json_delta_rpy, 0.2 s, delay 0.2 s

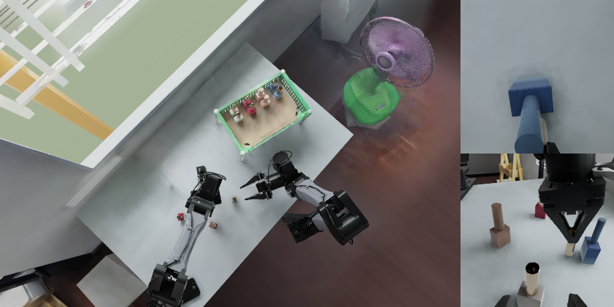R 226 -113 90, 10 97 -22, 99 -9 6, 43. L 293 16 54, 23 -10 -97, -28 -96 4, 14. Camera 194 -35 1322, 15 -8 -99, -46 -89 0

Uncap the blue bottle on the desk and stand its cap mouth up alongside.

{"right": {"grip": 0.48}, "left": {"position": {"x": -0.4, "y": 0.0, "z": 0.7}, "rotation": {"roll": 0.1, "pitch": 0.1, "yaw": 0.2}, "grip": 0.00}}
